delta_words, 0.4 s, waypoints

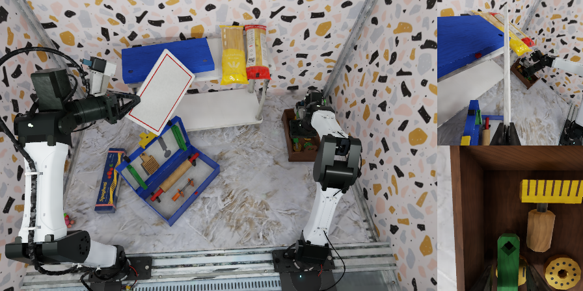R 328 906 625, -7 95 32, 100 6 2, 35. L -218 510 461, 75 33 58, 66 -39 -64, 5. Camera 949, 0 85 53, 100 0 0

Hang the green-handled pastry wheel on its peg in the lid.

R right 0 tipaway 0 close 35 L right 0 close 5
